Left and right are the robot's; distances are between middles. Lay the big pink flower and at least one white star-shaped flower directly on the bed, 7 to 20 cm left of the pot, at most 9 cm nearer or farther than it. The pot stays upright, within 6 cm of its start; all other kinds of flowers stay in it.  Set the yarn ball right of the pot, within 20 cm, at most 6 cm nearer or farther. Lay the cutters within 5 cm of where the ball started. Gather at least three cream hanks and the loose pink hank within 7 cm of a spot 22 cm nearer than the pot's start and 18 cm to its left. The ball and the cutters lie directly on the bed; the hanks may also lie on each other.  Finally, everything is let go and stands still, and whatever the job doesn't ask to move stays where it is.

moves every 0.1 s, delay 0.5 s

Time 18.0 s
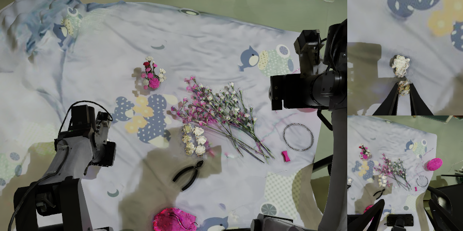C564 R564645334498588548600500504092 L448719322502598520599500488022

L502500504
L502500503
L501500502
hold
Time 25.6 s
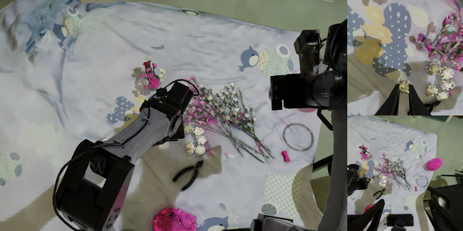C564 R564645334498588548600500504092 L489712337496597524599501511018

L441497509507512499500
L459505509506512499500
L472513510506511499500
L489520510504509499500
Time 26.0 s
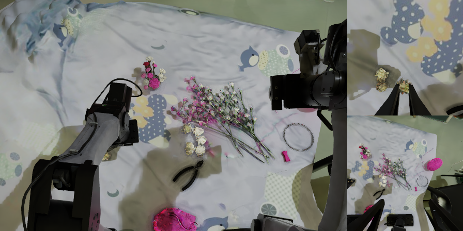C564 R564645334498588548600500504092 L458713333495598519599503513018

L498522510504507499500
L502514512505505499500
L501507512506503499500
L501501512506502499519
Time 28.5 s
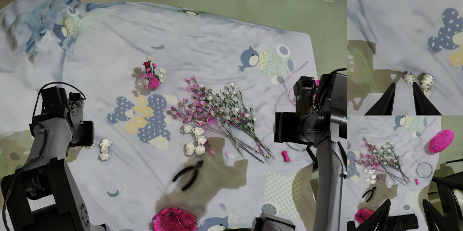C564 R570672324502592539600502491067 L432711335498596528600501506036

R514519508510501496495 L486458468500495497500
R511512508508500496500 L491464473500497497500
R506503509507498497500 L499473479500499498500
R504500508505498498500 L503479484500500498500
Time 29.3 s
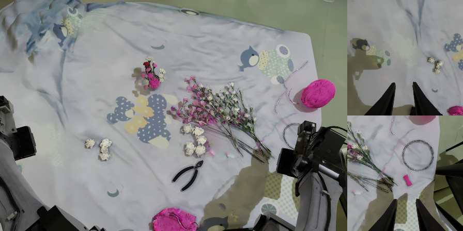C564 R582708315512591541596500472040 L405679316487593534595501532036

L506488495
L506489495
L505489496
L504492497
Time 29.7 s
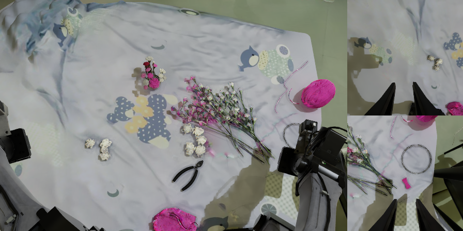C564 R583708316513589543596499472040 L405677313488593534595500532036

L502496498
hold
hold
hold
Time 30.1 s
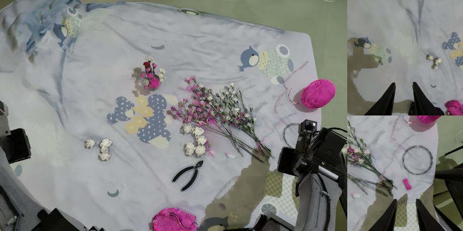C564 R583708316512589545597500474040 L406676313489593534595500532036

hold
hold
hold
R502506503500503500500
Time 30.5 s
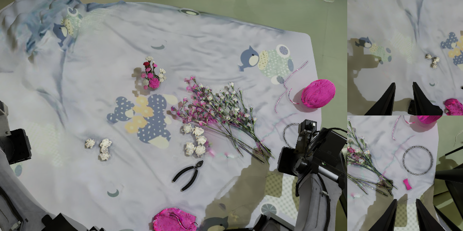C564 R583708316512589545597500474040 L407674312489593534595500532036

R503512508500505500500
R505520513499508500500
R508524516500510499500
R510523517501509498500
R511520515502507497500
R510512514503505496500
R508506511503504496500
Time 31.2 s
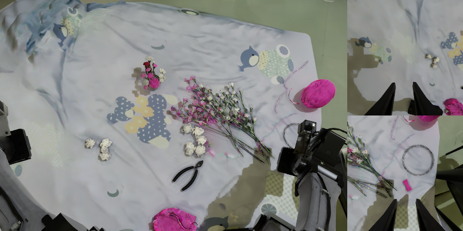C564 R583711317511589544596501473040 L407674312489593534595500532036

R507502509503503497500
R505502506502503497500
R503503503500503498495
R502503501499503499495
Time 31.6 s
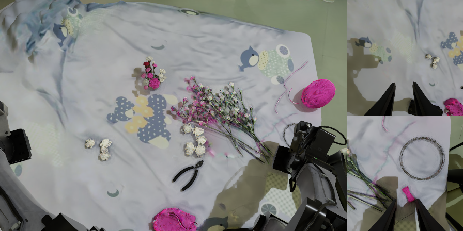C564 R583720320511590542595503469040 L407674312489593534595500532036

R502502501499503499495
R502501501499503499495
R502501501499503499495
R502501500499503499495
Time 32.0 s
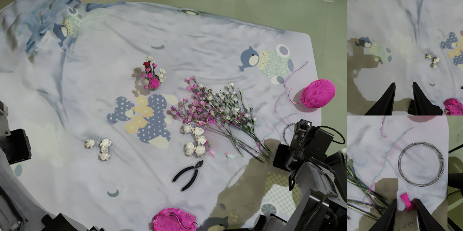C564 R585721322514588545595502468039 L407674312489593534595500532036

R502501500499502499495
R501501500499501500495
R501500499499501500495
R501501499499501500495
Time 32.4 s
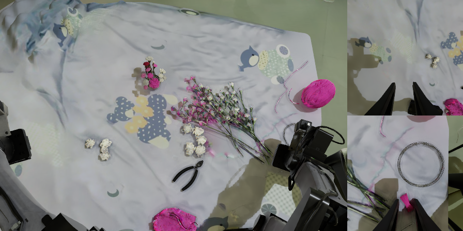C564 R585721323514588545595502467031 L407674312489593534595500532036

R501501498499500500495
R501500498499500499495
R501501498499500500495
R501501498499500500495
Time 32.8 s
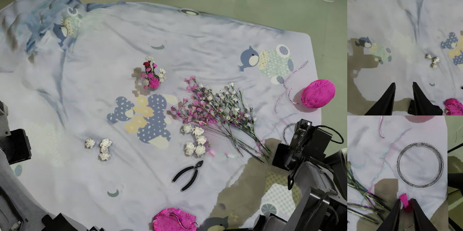C564 R585721323515588545594501466025 L407674312489593534595500532036

R500501498499500500495
R500501498499500500495
R500500499499500500495
R500491498499500500495
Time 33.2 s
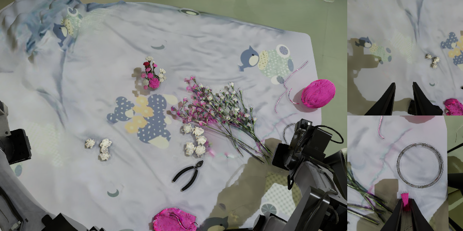C564 R585721323515588545594501466018 L407674312489593534595500532036

R500482499499500500508
R493472499499498500500
R487462502500496499500
R461464506501490500500
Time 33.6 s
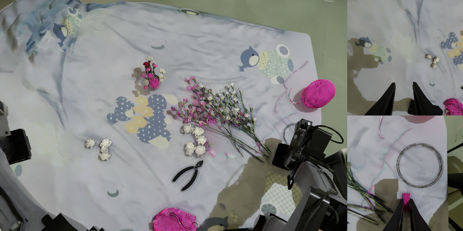C564 R585721323515588545594501466013 L407674312489593534595500532036

R437471505499486501500
R418483501497483502500
R415489499496485502500
R418490500497487502500
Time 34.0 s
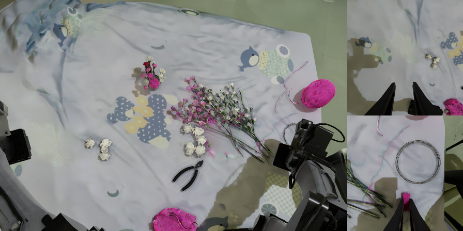C564 R585718322516590541594500466013 L407674312489593534595500532036

R419489503499488503500
R419491505500489503500
R418492506500489503500
R416492508501488504500
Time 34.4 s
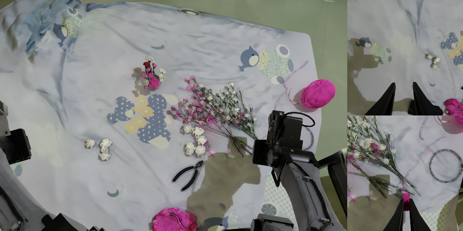C564 R563712323507591541599497488013 L407674312488593534595500532036

R414490509502488505500
R412490510503487506500
R409489511504485506500
R407490511504484507500
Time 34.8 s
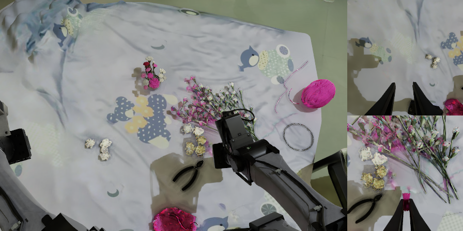C564 R535711322498593537599497513013 L407674312488593534595500532036

R405489511504483508500
R404490510505482508500
R403490508505481508500
R403491506504479507500
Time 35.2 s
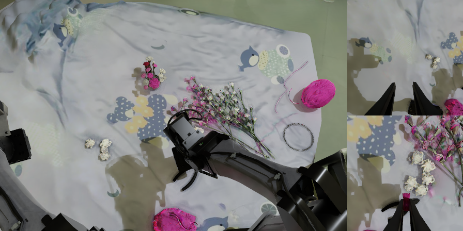C564 R507712321492594533595497532013 L407674312488593534595500532036

R403492504504477507500
R412496502504478506500
R422501497502479504500
R442510495501482503500
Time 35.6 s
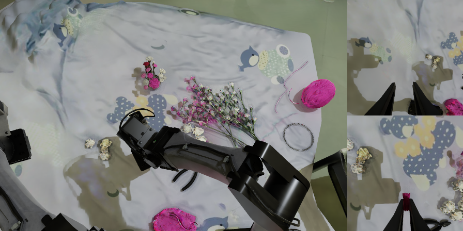C564 R479711323483593533587498549013 L407674312489593534595500532036

R457517494500485502500
R476520493499490501500
R481518496499493503500
R483509497500495505500
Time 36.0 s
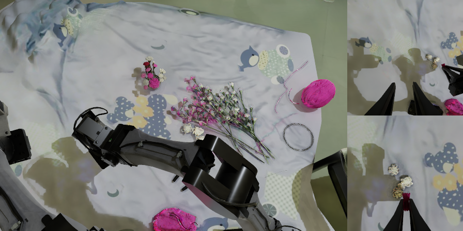C564 R449711326472590534576499565013 L407674312489593534595500532036

R482503497500495507500
R483500496500496507517
R486500495499496505517
R488502494499496504509
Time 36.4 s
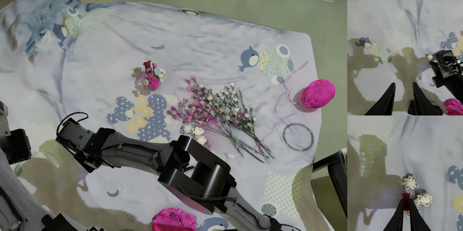C564 R440718325471590532568496573013 L407674312489593534595500532036

R489502494498496504500
R489502494498496504500
R489502494498496504500
R491502495499496503500
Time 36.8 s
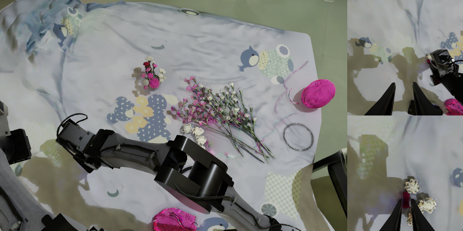C564 R439719326470590532568497573024 L407674312489593534595500532036

R493501496499497502500
R496500497
hold
hold
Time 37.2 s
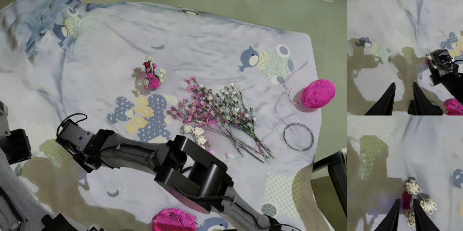C564 R438719326469589532568497574029 L407674312489593534595500532036

hold
hold
hold
R502492500
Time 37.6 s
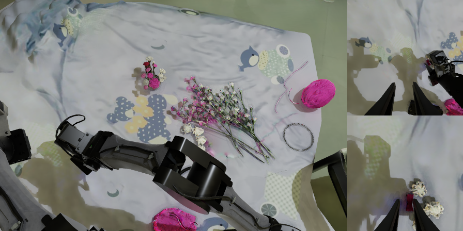C564 R436720324466589530565500576029 L407674312489593534595500532036

R503485499
R504475500
R506465500
R519454513498505502500
R530443527497508505500
R546439543496513508500
R559440555495516509500
R568452555493517508500
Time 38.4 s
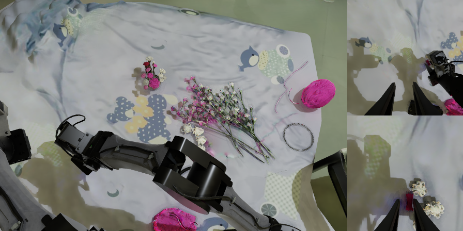C564 R436720324467590529565499576029 L407674312489593534595500532036

R569464547491516506500
R567470541489514505500
R565470538489514506500
R563465540490514507500
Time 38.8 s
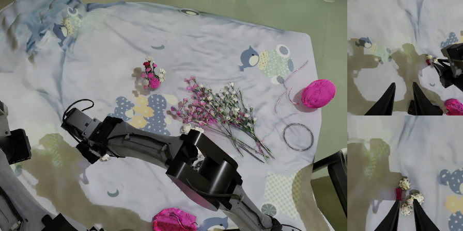C564 R441713329466590528568503573029 L407674312489593534595500532036

R560456544492514508500
R555454544493513509500
R552463540492512508500
R545484530490510505500
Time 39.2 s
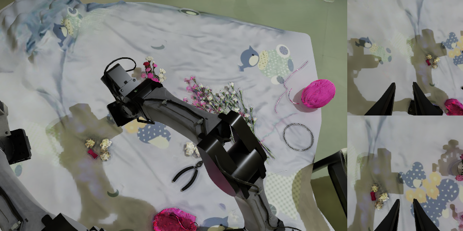C564 R464703352466590529583514554029 L407674312489593534595500532036

R538501523488508503500
R522514511488504502500
R509517506491502502500
R501513500494501501500
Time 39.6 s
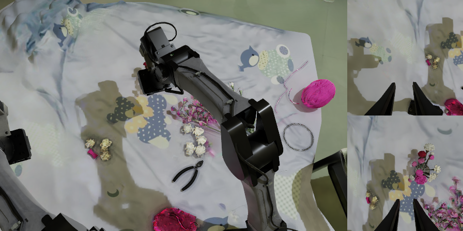C564 R483692371464588531590524538029 L407674312489593534595500532036

R499508500496500501500
hold
R500495500
R500493500
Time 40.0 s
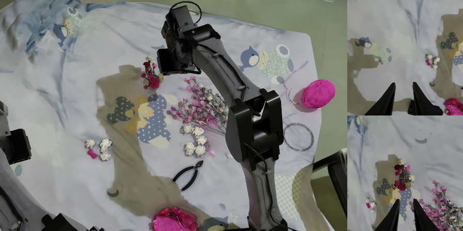C564 R493692381464589529592529528029 L407674312489593534595500532036

R500492500
R501492500
R501493499
R501496498
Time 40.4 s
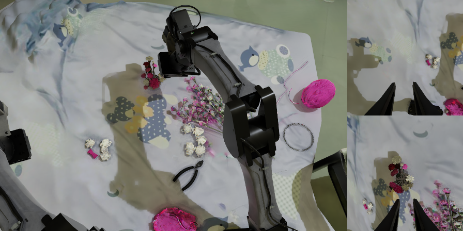C564 R494698382464590525592529526029 L407674312489593534595500532036

R501498497
R501499498
R501499499
hold
hold
